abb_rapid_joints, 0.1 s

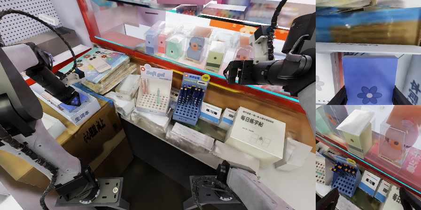R joints -18 53 65 -49 -14 -11, 277 -276 196, 82 0 -58, 0 -100 0, 93. L joints 27 100 82 -64 10 58, 322 362 19, 19 -9 -98, -52 -85 -2, 65. Camera -82 2 454, 65 -2 -76, -2 -100 1
T_ROB_R: MoveAbsJ [-17.8,52.5,64.9,-48.7,-14.4,-10.8], vmax, fine, tool0;
T_ROB_R: g_MoveTo 93.1;
T_ROB_L: MoveAbsJ [27.4,100.0,81.5,-64.3,9.8,58.2], vmax, fine, tool0;
T_ROB_L: g_MoveTo 64.6;

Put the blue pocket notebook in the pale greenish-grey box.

T_ROB_R: g_MoveTo 93.2;
T_ROB_L: MoveAbsJ [27.4,97.9,87.4,-73.6,9.8,58.2], vmax, fine, tool0;
T_ROB_L: g_MoveTo 58.8;
